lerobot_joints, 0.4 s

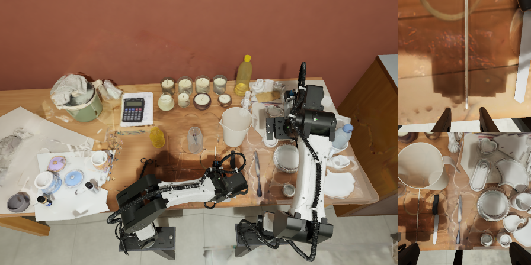R joints -13 76 98 -84 -6 -11, 271 -266 319, 47 -1 -88, -2 -100 0, 94. L joints -68 94 56 -44 -17 -63, 157 -46 55, 32 -2 -95, -7 -100 0, 31. Camera -139 13 1000, 52 0 -85, -4 -100 -2
{"right_j1.pos": -13.1, "right_j2.pos": 76.2, "right_j3.pos": 98.2, "right_j4.pos": -84.3, "right_j5.pos": -5.9, "right_j6.pos": -10.6, "right_grip.pos": 100, "left_j1.pos": -68.4, "left_j2.pos": 94.4, "left_j3.pos": 56.4, "left_j4.pos": -43.6, "left_j5.pos": -17.1, "left_j6.pos": -63.2, "left_grip.pos": 33}

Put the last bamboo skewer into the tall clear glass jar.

{"right_j1.pos": -13.1, "right_j2.pos": 76.2, "right_j3.pos": 98.2, "right_j4.pos": -84.3, "right_j5.pos": -5.9, "right_j6.pos": -10.6, "right_grip.pos": 100, "left_j1.pos": -68.7, "left_j2.pos": 94.1, "left_j3.pos": 56.4, "left_j4.pos": -43.4, "left_j5.pos": -18.2, "left_j6.pos": -63.5, "left_grip.pos": 34}
